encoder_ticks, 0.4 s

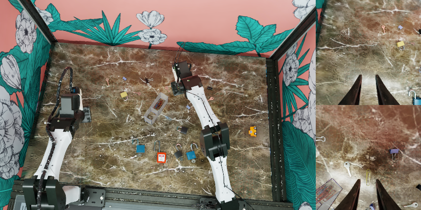R joints 22 147 132 -56 1 1, 531 -90 38, 30 11 -95, 36 -93 1, 32. L joints 3 84 58 -35 0 -6, 354 324 127, 48 3 -88, 15 -99 5, 29. Camera 61 -17 1226, 30 2 -95, 8 -100 0
2299,3721,3549,1413,2055,2054,32,2082,3003,2705,1645,2046,1979,29

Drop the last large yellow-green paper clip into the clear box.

2298,3750,3565,1400,2058,2077,32,2082,3003,2705,1645,2046,1979,30
